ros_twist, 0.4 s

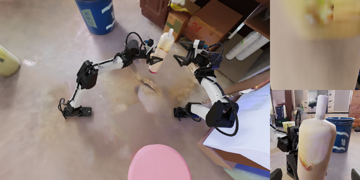R 293 -256 363, 42 90 14, 90 -43 0, 93. L 318 -173 279, -1 -100 1, -99 2 10, 73. Camera -169 -15 974, 34 0 -94, 1 -100 0

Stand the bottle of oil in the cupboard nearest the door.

right_twist: {linear: {x: 0.000, y: 0.000, z: 0.000}, angular: {x: 0.00, y: 0.00, z: 0.00}}
right_gripper: {position: 0.094}
left_twist: {linear: {x: 0.007, y: 0.001, z: 0.026}, angular: {x: -0.16, y: -0.13, z: 0.04}}
left_gripper: {position: 0.032}
